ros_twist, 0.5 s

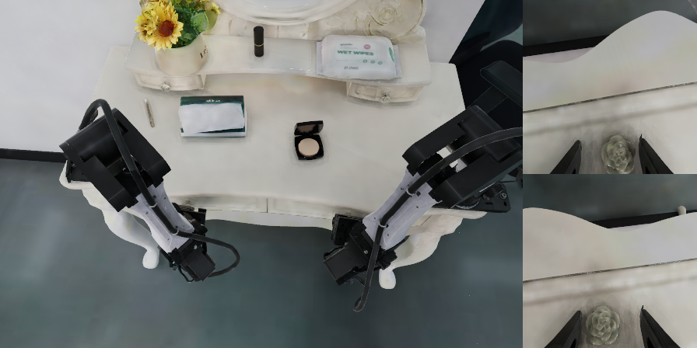R -48 -166 63, 59 15 -79, -1 98 18, 51. L -47 227 59, 66 11 -74, 1 99 16, 51. Camera -384 0 908, 47 6 -88, 9 -100 -1

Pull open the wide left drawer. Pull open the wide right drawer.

right_twist: {linear: {x: 0.000, y: 0.001, z: 0.000}, angular: {x: 0.00, y: -0.01, z: 0.00}}
right_gripper: {position: 0.038}
left_twist: {linear: {x: 0.000, y: 0.000, z: 0.001}, angular: {x: 0.01, y: 0.00, z: 0.00}}
left_gripper: {position: 0.038}
